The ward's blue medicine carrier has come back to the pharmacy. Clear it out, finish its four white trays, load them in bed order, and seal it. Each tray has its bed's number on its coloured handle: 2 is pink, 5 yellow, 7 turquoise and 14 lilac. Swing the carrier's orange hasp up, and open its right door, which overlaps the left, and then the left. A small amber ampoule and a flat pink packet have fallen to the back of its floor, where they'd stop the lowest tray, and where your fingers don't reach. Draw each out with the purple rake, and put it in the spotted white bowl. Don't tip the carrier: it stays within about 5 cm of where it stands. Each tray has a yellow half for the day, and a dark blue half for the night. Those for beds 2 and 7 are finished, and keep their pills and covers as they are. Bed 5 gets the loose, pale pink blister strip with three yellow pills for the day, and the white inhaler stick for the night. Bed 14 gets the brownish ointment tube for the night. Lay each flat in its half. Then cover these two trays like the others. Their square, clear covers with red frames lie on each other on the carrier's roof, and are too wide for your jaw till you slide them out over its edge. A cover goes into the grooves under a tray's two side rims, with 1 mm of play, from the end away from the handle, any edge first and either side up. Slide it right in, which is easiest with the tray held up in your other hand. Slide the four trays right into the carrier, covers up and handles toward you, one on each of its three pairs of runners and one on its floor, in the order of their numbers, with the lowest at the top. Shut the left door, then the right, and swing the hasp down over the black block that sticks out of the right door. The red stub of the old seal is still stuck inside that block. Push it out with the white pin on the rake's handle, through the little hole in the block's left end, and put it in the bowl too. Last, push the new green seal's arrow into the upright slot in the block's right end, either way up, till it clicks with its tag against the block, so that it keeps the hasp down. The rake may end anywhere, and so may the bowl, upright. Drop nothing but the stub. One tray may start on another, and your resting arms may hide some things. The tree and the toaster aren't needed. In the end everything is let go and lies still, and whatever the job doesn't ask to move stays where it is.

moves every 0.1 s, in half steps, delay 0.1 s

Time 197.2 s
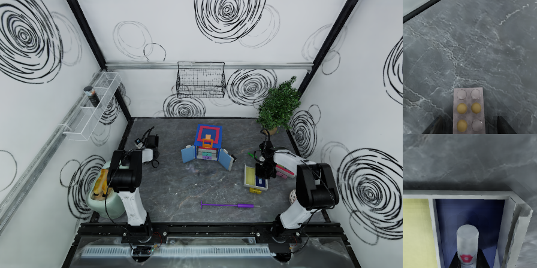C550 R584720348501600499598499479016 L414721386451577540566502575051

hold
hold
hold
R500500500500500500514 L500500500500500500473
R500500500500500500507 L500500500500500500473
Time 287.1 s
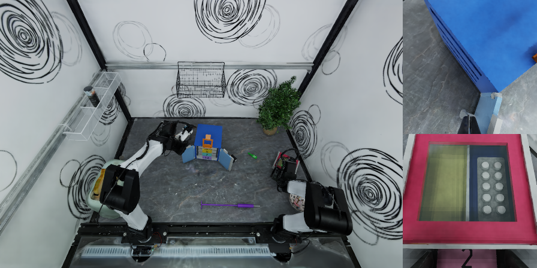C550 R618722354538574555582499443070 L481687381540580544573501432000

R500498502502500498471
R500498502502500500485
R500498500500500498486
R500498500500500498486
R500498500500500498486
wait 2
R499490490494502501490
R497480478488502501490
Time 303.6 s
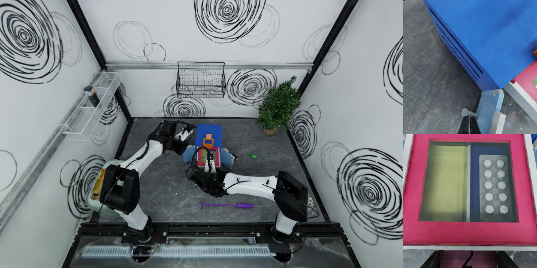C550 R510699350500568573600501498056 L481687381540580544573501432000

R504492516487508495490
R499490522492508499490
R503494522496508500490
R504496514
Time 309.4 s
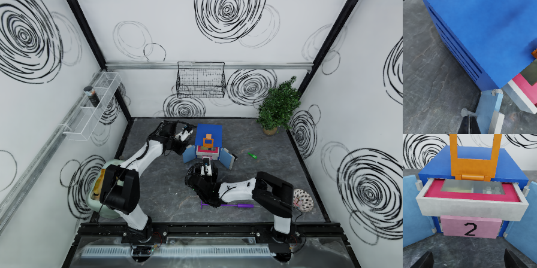C550 R508696359507525597600499493070 L481687381540580544573501432000

R503492492512502503500
R501490494508500503500
R501494494
R501500492502500502466
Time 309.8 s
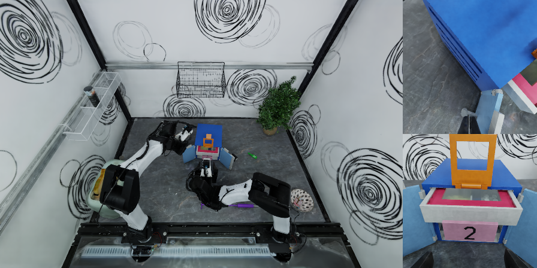C550 R508694359508517598600500492070 L481687381540580544573501432000

R503504492500500500466
R501506494500500500482
R504506496
R502504498
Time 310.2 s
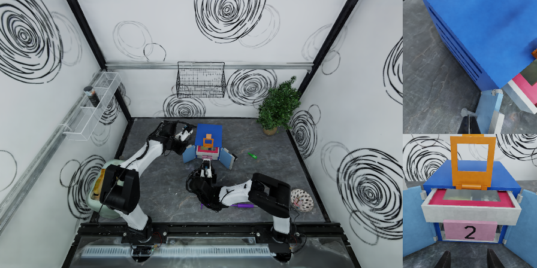C550 R508694358508517598600500492037 L481687381540580544573501432000

hold
R500498516
R500496534500498502500
R502496550
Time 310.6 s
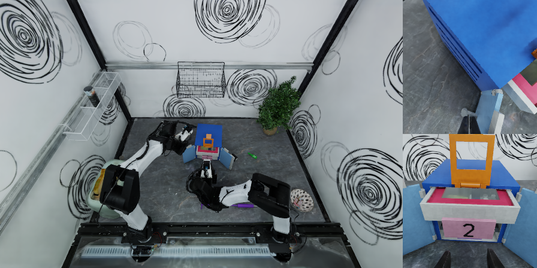C550 R508695358508516598600500492037 L481687381540580544573501432000

R503496560
R502494566
R494490565500494502500
R490486566500494504500
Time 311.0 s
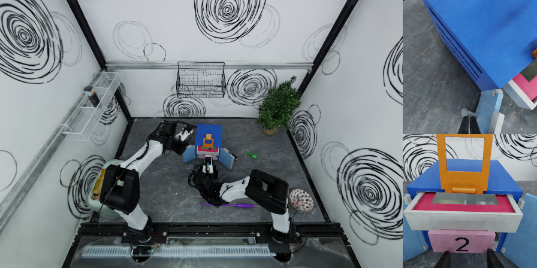C550 R510696365509517598600499491037 L481687381540580544573501432000

R492484567500494504500
R493486561500494504500
R495486557500494504500
R494488549500494502500
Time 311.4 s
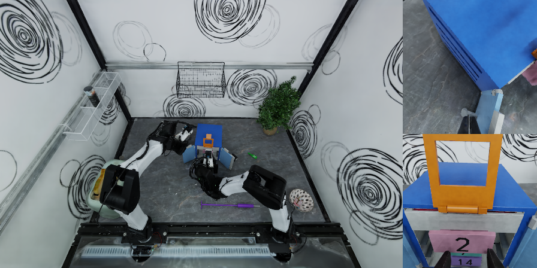C550 R511696373509517598600499491037 L481687381540580544573501432000

R493488545
R495488543
R497488541502496504500
R496488533
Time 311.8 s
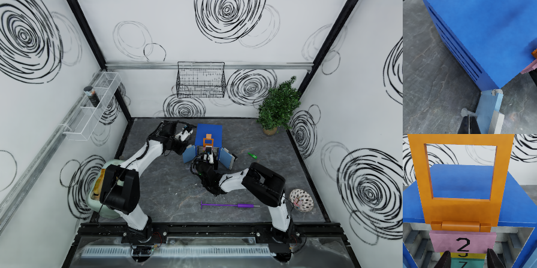C550 R512696378509518598600499491037 L481687381540580544573501432000

R493488525
R492486519
R492486519
R494486519
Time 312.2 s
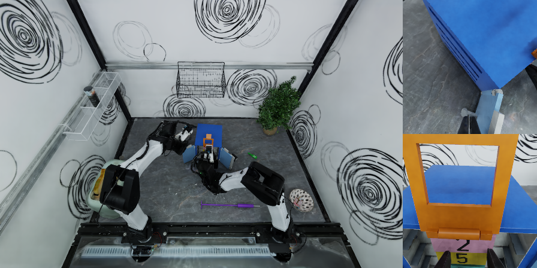C550 R512696379509517598600499491037 L481687381540580544573501432000

R494486519
R494488515
R497490510
R499490508
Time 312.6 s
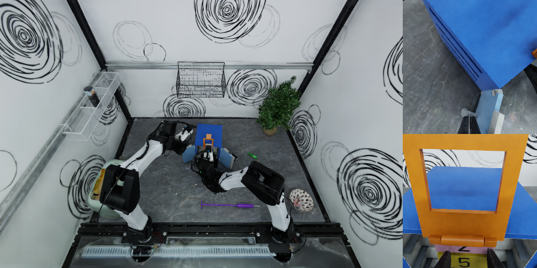C550 R511696380508517598600500492037 L481687381540580544573501432000

R499490508
R497490488500502502500
R496492466
R494492436494498499500
R500492411489496495500
R515484402477486489500
R534476409466482484500
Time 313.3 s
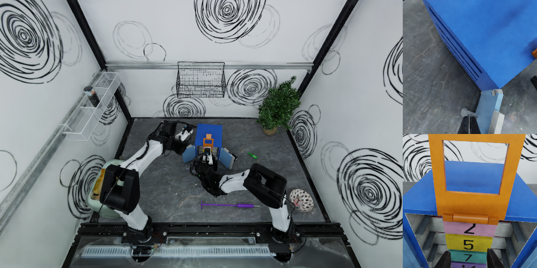C550 R509695374505521598600497496037 L481687381540580544573501432000

R563460418452474482464
R579454416439466479464
R586460425433458478486
R585474438431454476500
